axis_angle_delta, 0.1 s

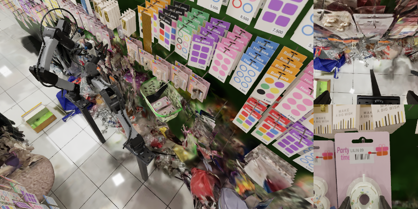R 264 165 1223, 93 9 36, 9 -100 1, 36. L 195 362 1111, 47 2 -88, 2 -100 -1, 93. Camera -260 -670 2002, 42 34 -84, 63 -78 0

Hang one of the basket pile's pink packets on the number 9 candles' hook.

right position: 0.3 0.0 -0.1; rotation: 0.95 -0.11 0.29 0.4; gripper: 2.9
